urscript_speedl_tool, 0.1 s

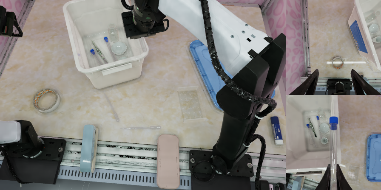R -7 465 424, -11 92 37, 97 1 25, 13. L -378 432 397, 3 94 34, 100 -1 -8, 70. Camera 700, 0 90 43, 100 0 0

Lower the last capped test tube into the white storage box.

speedl(in_tool([0.026, -0.028, 0.036, 0.00, -0.03, -0.11]), a=5) # right
rq_move(255) # right
speedl(in_tool([0.000, 0.000, 0.000, 0.00, 0.00, 0.00]), a=5) # left
rq_move(66) # left
